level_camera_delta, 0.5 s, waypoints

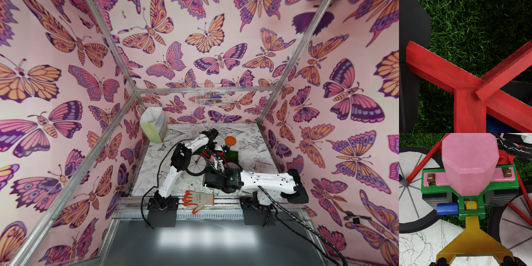R 94 675 258, -7 76 64, 99 -1 12, 56. L 123 828 465, 42 90 -11, -26 1 -97, 18. Camera 883, -1 77 64, 100 2 0

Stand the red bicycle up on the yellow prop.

R490504497499523499496 L499499500500501500482
